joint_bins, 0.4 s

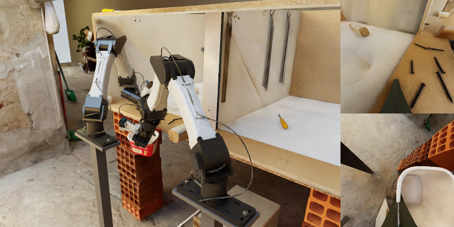R joints 69 138 80 6 -10 -47, 169 238 -68, 6 62 -78, 86 36 35, 3. L joints 31 123 66 -41 67 98, 360 316 31, 43 -82 -38, -88 -47 1, 0. Camera -459 -586 428, 67 67 -33, 70 -71 -1

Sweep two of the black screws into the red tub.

128 128 128 128 128 128 0 126 112 99 137 129 134 0
